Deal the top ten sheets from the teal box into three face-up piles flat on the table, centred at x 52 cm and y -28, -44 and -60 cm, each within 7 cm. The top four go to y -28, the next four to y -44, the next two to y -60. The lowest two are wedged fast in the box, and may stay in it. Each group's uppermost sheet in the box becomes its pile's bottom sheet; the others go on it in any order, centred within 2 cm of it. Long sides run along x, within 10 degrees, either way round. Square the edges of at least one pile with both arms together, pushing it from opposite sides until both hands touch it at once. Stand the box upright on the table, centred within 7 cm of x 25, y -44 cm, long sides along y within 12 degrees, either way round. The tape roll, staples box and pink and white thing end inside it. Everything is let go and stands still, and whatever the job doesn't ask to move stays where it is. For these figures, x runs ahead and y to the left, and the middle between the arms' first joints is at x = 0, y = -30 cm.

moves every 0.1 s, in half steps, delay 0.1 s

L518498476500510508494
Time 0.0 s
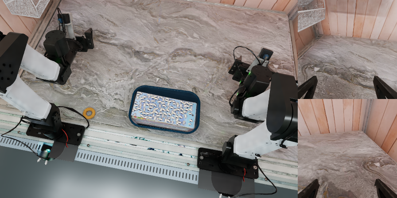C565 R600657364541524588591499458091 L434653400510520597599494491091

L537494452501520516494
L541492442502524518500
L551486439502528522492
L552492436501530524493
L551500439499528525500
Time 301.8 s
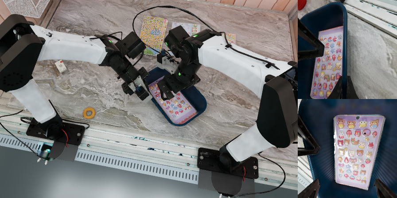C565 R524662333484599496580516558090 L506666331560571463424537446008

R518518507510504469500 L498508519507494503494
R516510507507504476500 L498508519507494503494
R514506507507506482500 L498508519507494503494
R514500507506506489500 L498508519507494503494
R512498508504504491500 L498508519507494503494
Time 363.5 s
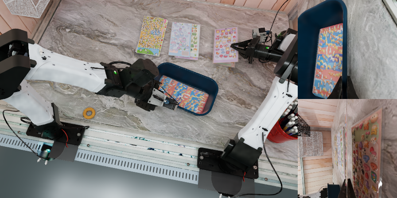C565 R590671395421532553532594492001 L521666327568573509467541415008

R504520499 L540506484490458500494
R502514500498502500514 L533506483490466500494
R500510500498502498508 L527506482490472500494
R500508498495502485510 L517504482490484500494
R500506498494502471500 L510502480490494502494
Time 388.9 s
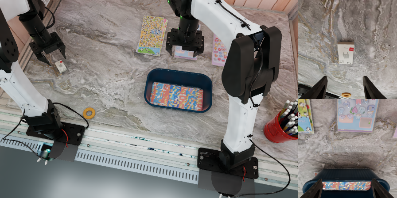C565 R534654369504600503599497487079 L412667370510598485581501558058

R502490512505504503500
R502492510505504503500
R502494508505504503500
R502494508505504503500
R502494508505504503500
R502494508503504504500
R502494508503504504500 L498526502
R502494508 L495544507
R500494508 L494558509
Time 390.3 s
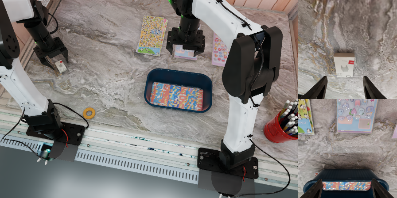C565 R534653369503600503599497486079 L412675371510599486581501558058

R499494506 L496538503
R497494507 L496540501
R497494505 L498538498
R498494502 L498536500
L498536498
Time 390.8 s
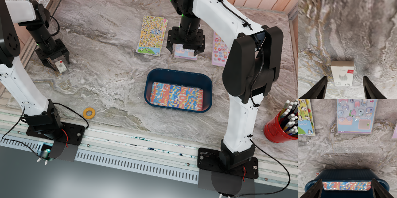C565 R534653370503600504599498485079 L412678372509599486581500558058

L496532499
L497528496
L498524498
L498522498
L498522498
L498522498
L498522498
L498522498
L498512498498500498495
L498502498498500498495
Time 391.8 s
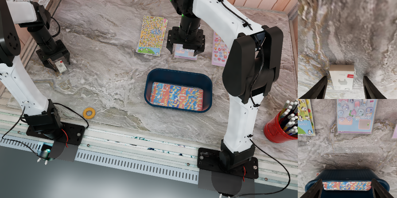C565 R534653370503600504599498485079 L412679372509599487581500558057

L498502498498500498492
L498502498498500498492
L498502498498500498492
L498502498498500498492
L498502498498500498492
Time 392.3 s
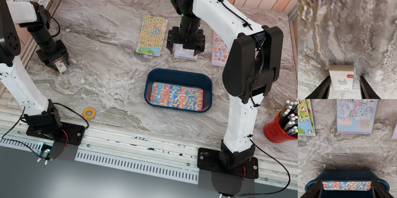C565 R534653370503600504599498485079 L412679372509599487581500558044

L498502498498500498492
L498502498498500500492
L500502498498500500492
L500502498498500500492
L500502498498500500492
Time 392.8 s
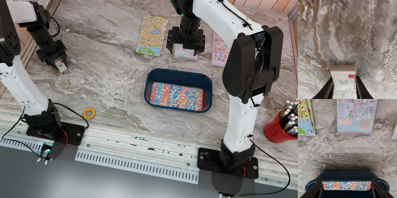C565 R534653370502600504599498485079 L411679372510599486581500558032

L500502500498500500492
L500502500498500500492
L500502500500500500495
L498502500500500500495
L500490500500500500506
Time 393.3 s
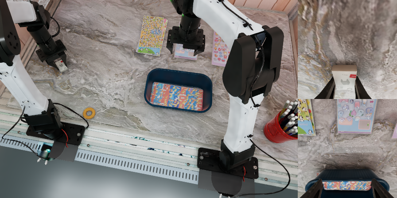C565 R534653370502600504599498485079 L411679372510598485581500558030

L500478500
L507440496
L514406497
L513416495
L513440493
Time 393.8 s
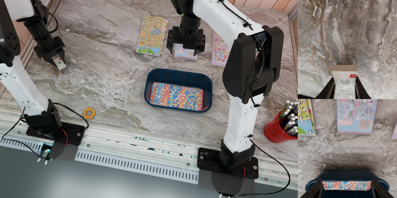C565 R534653370502600504599498485079 L411670373510598486582500558030

L512472487
L512488487
L509488496
L508490498
L508490500
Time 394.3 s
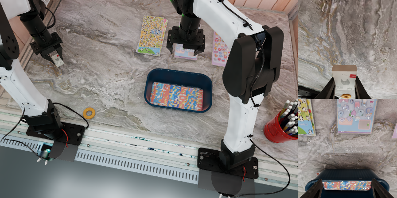C565 R534653370502600504599498485079 L412668371510598484582501558030

L508490500
L508490500
L508490500
L508490500
L508490500
L508490500
L504490501
L502494500
hold
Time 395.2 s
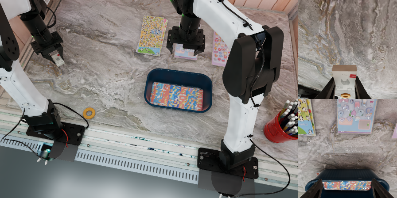C565 R534653370502600504599498485079 L413667371510598485581501558030

hold
hold
hold
hold
hold
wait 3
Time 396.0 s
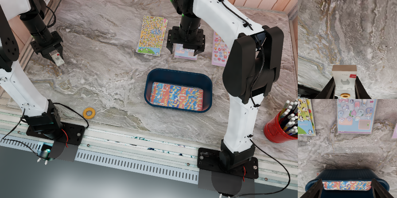C565 R534653370502600504599498485079 L413667371510598486581501558030

R506476499504496499500 L527490490502510502500
R514452497508492498500 L554480483504518501500
R520430496510488498500 L577472478508526500500
R534426489514486497500 L581468475508528500500
R545436481515482495500 L578472474506526499500
R554450475513480493500 L576474472504526499500
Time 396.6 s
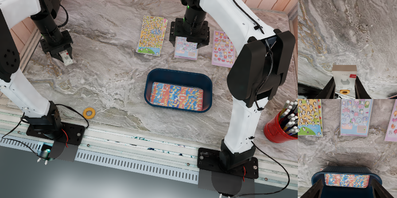C565 R536642370500599513599502488079 L425662369507599490589498545030

R557464472513478493496 L576476472504524499500
R558472476515478493500 L576474470504524501500
R557476478517478492500 L576474472504524501500
R554472485519478494500 L578478474504522501500
R552470487522478496500 L579480478506520501500
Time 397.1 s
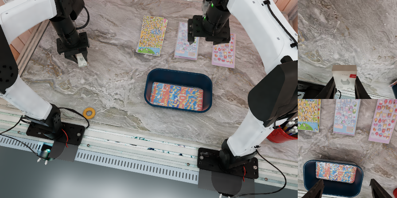C565 R547631364499597523600502498076 L442656363506600492597496525030

R551472490522478496500 L580478483508518500500
R550474486521480494500 L583478487510516500500
R546476486519482494500 L583480489510514500500
R546478484520484496500 L583486489510514500500
R549482482517492494495 L582492489510514500500
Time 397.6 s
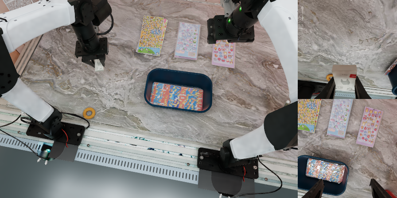C565 R561621359500592539600498505075 L461653355506600495600495508030

R550486477515500493495 L584496491509514502500
R552486477515506493500 L586500492509514502500
R554488477513508493500 L591500494511514502500
R558490476513510491500 L591500494511512502500
R558490476514510491500 L593500495511514502500
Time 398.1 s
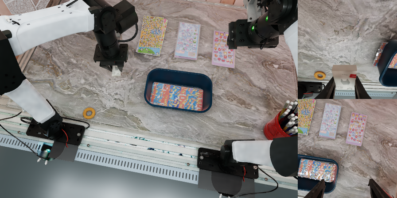C565 R571616352504588547600496499071 L476651350505600497600495495030

R560490475514510491500 L593500497511514502500
R563486477514512489500 L593502493511514502500
R561484479514512489500 L590502490511514502500
R562488475512512489495 L582508493511520502500
R565490468512514487495 L573514497513524503500
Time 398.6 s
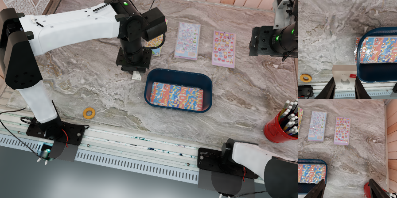C565 R585610343516582556598491485069 L496650344507600502598494481030

R554494473508512490500 L556516503511524504500
R548496468506512489500 L552520506513528503500
R550500463503514487500 L553522508515534501500
R544506466501514487500 L549522510515534501500
R544506458500516488500 L555524509516538499500
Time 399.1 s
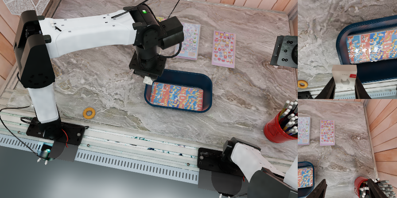C565 R595607333529577557595486472066 L503651342505600504594496467030

R547506451497518486500 L562524512518540498500
R548510455495518487500 L560522512518536498500
R549510449493520487495 L554534513516530497500
R550512445493520487495 L546546517514526497500
R547514451491518487500 L539546519512520498500
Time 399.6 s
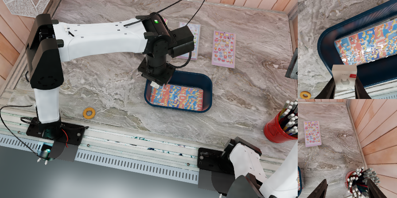C565 R604605322544572553588479457063 L510654341507599509586499449030

R545512450491518487500 L530566516508514500500
R547510450493518487500 L521580514506510501500
R548510453494516489500 L519578512506508501500
R543512450492518491500 L519580512506506501500
R539510449493518493500 L524580516507504496500
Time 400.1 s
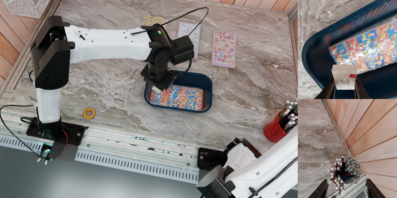C565 R612604306560569541575470440062 L512664341506599510583500444030

R528508466495510495500 L521564514507504496500
R523510461491514496500 L519558512506504499500
R519514453489516498500 L521550514507504496500
R521518434486526501500 L519542512506504499500
R523520422484530501500 L513536512506504501500
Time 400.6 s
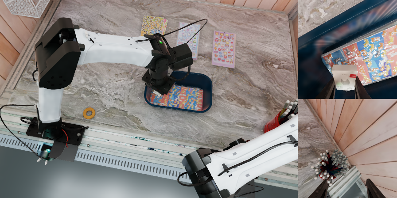C565 R617603292570567524559464428062 L513672342508599510583499444030

R521522424484528501500 L514528509506504501514
R521522424484528501500 L512524510506504501509
R522520426486528501500 L510520510504504501512
R525518425486526501500 L508518509504504501506
R521524434489522504500 L508488509504504501505
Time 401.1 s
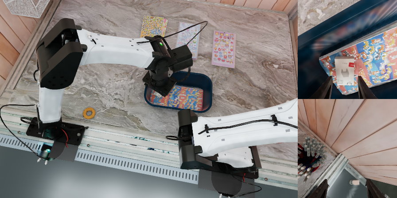C565 R618605274573568498537457418062 L513673342508599511583499444044

R517528443491518508500 L508458509504504501500
R515530456496514509500 L510436510504504501500
R513536456496514511500 L510416510506504499500
R511544453497516515500 L504408507504504501500
R511544453499514515500 L497408505504504501500
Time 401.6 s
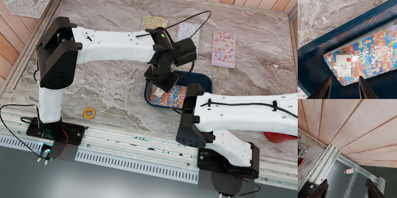C565 R617609263568571482525454415062 L515663342508599511583499444045

R509548453499514516500 L471422496504504501509
R509552455499512516500 L440440488504504501509
R510554459499510516500 L421452482505504503505
R512562459502510518500 L414474481501502504506
R512566459502508518500 L417492484499498504505
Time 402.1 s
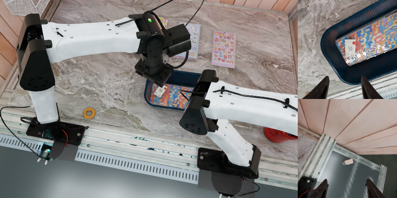C565 R615618255557578474519457412062 L505649339509599511583499444054

R512570461502508518500 L421508486497496507500
R511574463502504520495 L423514485497494505505
R512578467502502520495 L426516487495492503505
R510580467502502522500 L425518485494490501500
R511560475501500516500 L429516484494488501505
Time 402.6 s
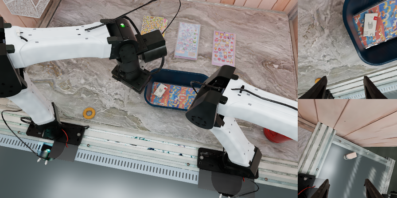C565 R614631249545586474519462409057 L487651333503600508584502446060

R512534481500498508500 L429518484494488501505
R512516487 L429518484494488501500
R511514492 L425520483492488502500
R509514494 L425520481492488502500
R509514496 L424520479490488502500
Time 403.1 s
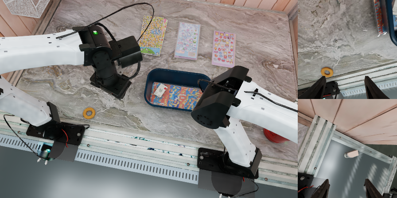C565 R614634247541587474520463409057 L470654329501600504588501452063

R509516496 L426528478493490504506
R509514496 L426534478493492504506
R507516496 L433538481495496503500
R507516496 L455528489
R507516496 L468524492
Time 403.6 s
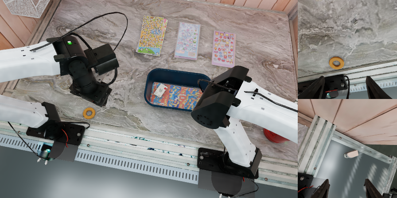C565 R614634247541587474520463409057 L455660324499600501591501458068

R507516496 L474524495
R507516496 L472528493
R507512496 L479524496
R507506496 L486520501
R505504497 L493516504
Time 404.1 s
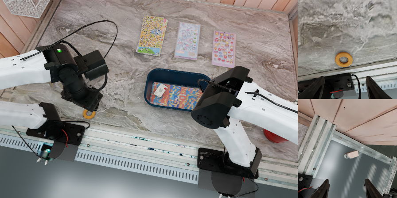C565 R615635247541587474521463409057 L449663322498600500591502458068

R502504500 L495514503
L495514503
R502504500 L495514503
R502504500 L495514503
R502504500 L499512504
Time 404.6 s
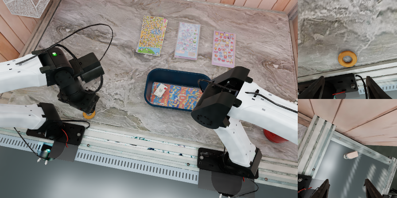C565 R615635247542587474521463410057 L446666321499600500591501458068

L503508505
L507506507
L508504509
L507504507
L507504507
L507504507
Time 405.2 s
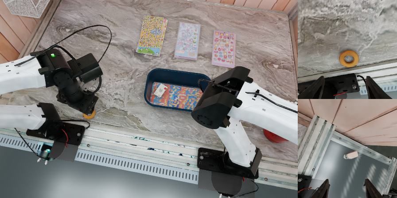C565 R615635247542587474521463410057 L445666321499600500590501457068

L507504507
L507504507
L507504507
L507504507
L507506505
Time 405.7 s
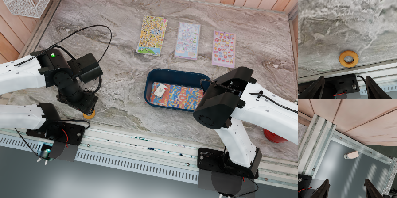C565 R615636247541588474521464409057 L445666321499600500590501457068

L505504503
L502504502
hold
hold
hold
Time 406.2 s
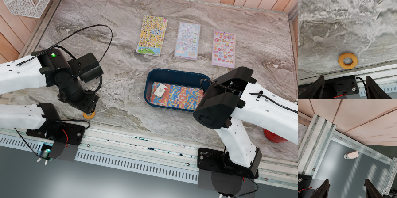C565 R616636247541588474521464409057 L446666322500600501590500457068

R501510496503516495500 L500510500
R504518489506532491500 L500518500
R507526484507546486500 L502522500
R510522478507554482500 L504522499
R511520475506556480500 L506522501
R513518473506558478500 L506522501
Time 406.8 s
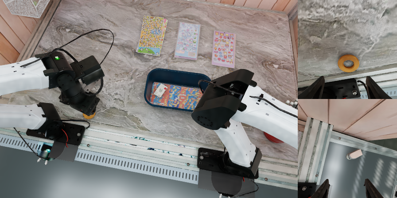C565 R616642245539588471499469405057 L445670321499600500590501457068

R512516471504560479500 L506522501
R512516471504560479500 L508522500
R512516471504562479500 L508522500
R512518469504562479500 L508522500
R512520469504562481500 L508522500
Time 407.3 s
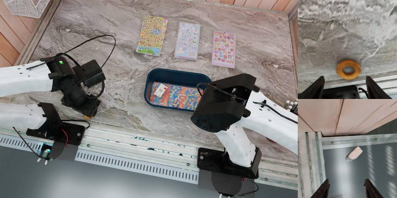C565 R617647242536586464469475408057 L445675321499600500590501457068

R512520469504562481500 L510522500
R512520469504562479500 L508520500
R510520469504562479500 L508518500
R510518469502562479500 L508516500
R510518469502562479500 L506516501
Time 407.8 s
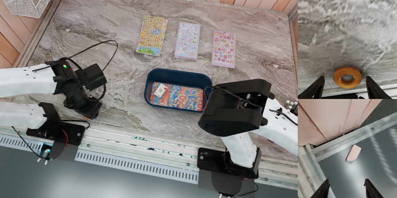C565 R618654238530586458438484423057 L446679321499600500590501456068

R509508476499546484500 L506510499
R507508476499544484500 L504508499
R508506478497540486500 L504508497
R506510480500540488500 L502510498
R503506485498530492500 L504510497
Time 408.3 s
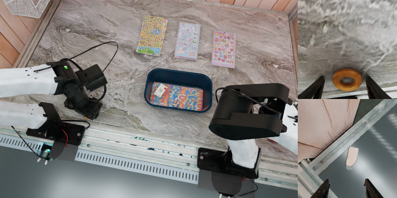C565 R620658235525585454419492442057 L446679321499600500590501456068

R501504484496528493500 L504510497
R501506484496528493500 L504510497
R503510483496530493500 L504512497
R501510484496532493500 L504512497
R501504485495524495500 L504512497
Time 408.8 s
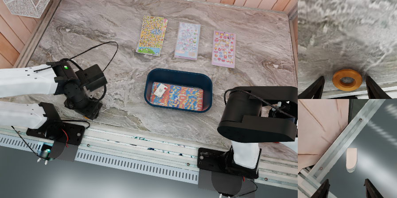C565 R620660234521585452411497455057 L446679321499600500590501456068

R500498488493516497500 L504512499
R498496490494510499500 L504512499
R498496490494508499500 L504512499
R498496492492506502500 L504510499
R498496492492506502500 L504510499
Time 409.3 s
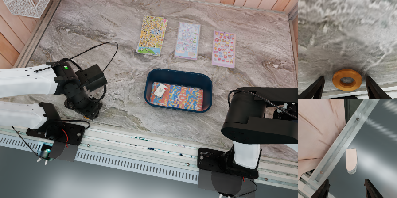C565 R621661233520585452408500461057 L446679321499600500590501456068

R496496493493506504500 L504510499
R496496493495504503500 L504512499
R496496493495504503500 L504512499
R496496493495504503500 L504512499
R496496493493504504500 L504510499
R496496493495504503500 L504510499
R496496493495504503500 L504510499
R496496493493504504500 L504512499
R496496493495504503500 L504512499
R496496493495504503500 L504512499
R496496493495504503500 L504510499
R496496493493504504500 L504510499
R496496493495504503500 L504510499
R496496493495504503500 L504512499
R496496493493504504500 L504512497
R496496493493504504500 L504512499
R496496493495504503500 L504510499
R496496493495504503500 L504512499
R496496493495504503500 L504510499
R496514480492500502500 L504506501502498498495
R497534466493496504500 L507502503502498498495
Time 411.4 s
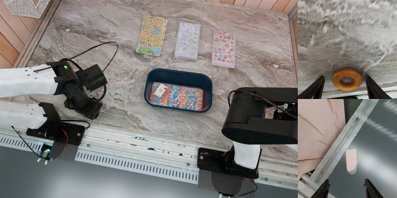C565 R621661233520585451408500462057 L446679321499600500590501456067

R498546460495494503500 L505502503500498498491
R504544460496492501500 L502502502500498500491
R516532470495490495500 L504502501500500500491
R521524475495490495500 L502502502500500500491
R522522479495492495500 L502502502500500500491
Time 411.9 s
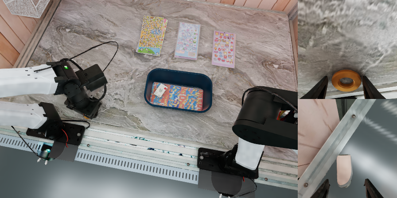C565 R619671228518585451408497461057 L446679321500600500590500457055

R520522479495496495500 L502502502500500500491
R517524482495498497500 L502502502500500500491
R515522483 L502502502500500500491
R511516485 L502502502500500500491
R508510488 L502502500500500500495
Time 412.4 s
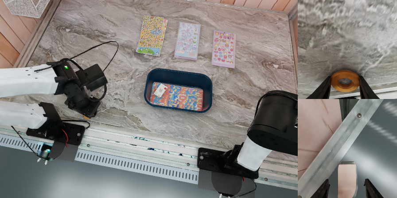C565 R621676225520585451409497459057 L447679322500600500590500457045

R507508493 L502490500500500500495
R505506495 L502478502500500500495
R503506495 L506464501500500500506
R501504496 L511452502
R502502498 L513450503
